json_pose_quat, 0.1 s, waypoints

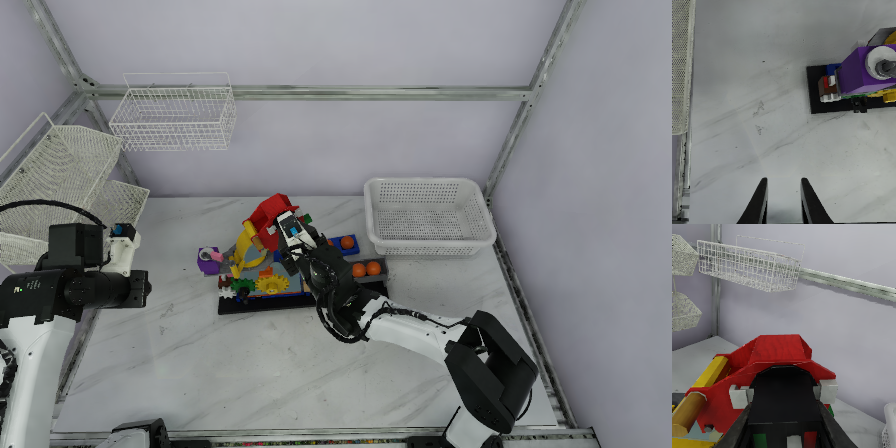R 383 42 287, 88 47 -1, 46 -86 24, 40. L 249 324 267, 52 -1 -85, 0 -100 1, 22. Camera -120 -41 891, 65 -2 -76, -2 -100 1
{"right": {"position": [0.383, 0.042, 0.287], "rotation": [0.087, -0.666, -0.253, -0.697], "gripper": 0.040}, "left": {"position": [0.249, 0.324, 0.267], "rotation": [0.003, 0.963, 0.000, 0.270], "gripper": 0.022}}

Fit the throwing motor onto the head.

{"right": {"position": [0.386, 0.041, 0.284], "rotation": [0.062, -0.666, -0.254, -0.698], "gripper": 0.000}, "left": {"position": [0.249, 0.323, 0.267], "rotation": [0.006, 0.963, -0.008, 0.270], "gripper": 0.021}}
